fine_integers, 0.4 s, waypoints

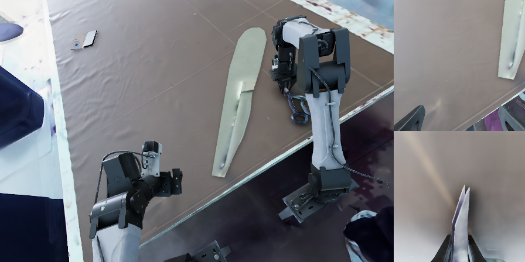R 370 -401 18, -23 10 -97, -34 -94 -1, 18. L 253 149 162, 44 -27 -86, -52 -85 1, 92. Camera 0 11 705, 52 -2 -85, -45 -86 -25
37026,-40081,1845,-30159,5174,3840,1812,25303,14888,16204,27808,-7780,7736,9169

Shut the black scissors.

35875,-39664,2282,-30959,862,4477,0,25274,14893,16186,27810,-7780,7724,9200
